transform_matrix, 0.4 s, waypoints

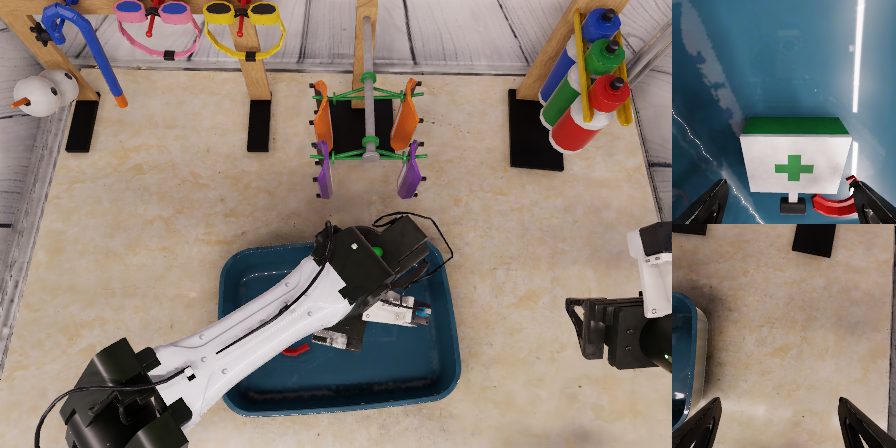R 252 -329 218, 52 6 -85, 10 -100 -1, 87. L 270 -15 59, 1 2 -100, -98 20 -1, 90. Camera 154 -4 754, 34 1 -94, 2 -100 0
right matrix: 0.851 0.096 0.517 0.252 0.077 -0.995 0.058 -0.329 0.520 -0.010 -0.854 0.218; gripper: 0.087
left matrix: -0.200 -0.980 0.010 0.270 -0.980 0.200 0.022 -0.015 -0.023 -0.005 -1.000 0.059; gripper: 0.090

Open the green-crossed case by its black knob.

right matrix: 0.852 0.098 0.514 0.252 0.079 -0.995 0.060 -0.329 0.517 -0.011 -0.856 0.218; gripper: 0.088
left matrix: -0.193 -0.981 0.013 0.275 -0.981 0.193 0.007 0.021 -0.010 -0.011 -1.000 0.103; gripper: 0.091
